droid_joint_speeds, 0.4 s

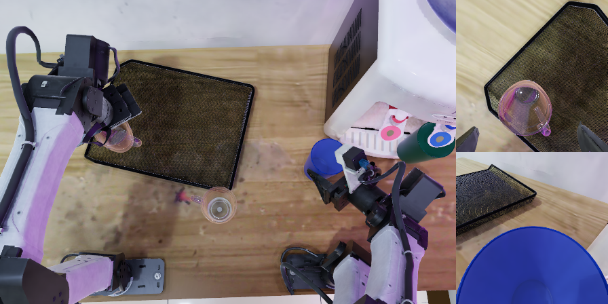R joints -40 54 12 -19 -64 -58, 217 -215 77, 74 55 -39, 59 -80 -1, 67. L joints -6 83 69 -61 -10 -34, 304 230 141, 27 15 -95, 50 -87 0, 91. Camera 32 -7 808, 28 -1 -96, -3 -100 0

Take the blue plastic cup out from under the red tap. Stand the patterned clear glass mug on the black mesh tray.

[0.00, 0.05, -0.04, 0.10, 0.00, 0.01, 0.64, 0.00, 0.00, 0.00, 0.00, 0.00, 0.00, 0.00]
